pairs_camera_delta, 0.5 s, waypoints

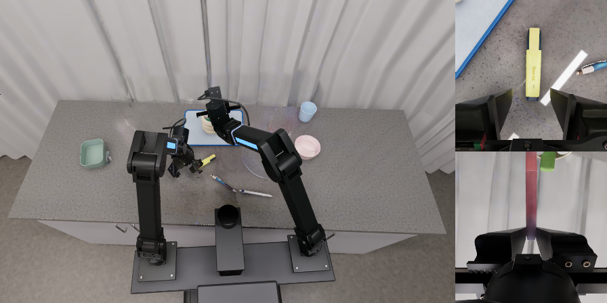R -44 -204 1099, -12 -62 78, -98 19 0, 14. L -138 43 1186, 27 26 93, 60 71 -37, 48. Camera 1116, 0 -49 -87

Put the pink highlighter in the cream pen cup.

R: position x=-28 y=-31 z=+4 rotation rx=+1.4 ry=-3.9 rz=+4.4 grip=-14 | L: position x=-1 y=+4 z=-2 rotation rx=-1.0 ry=+0.0 rz=-0.5 grip=+1
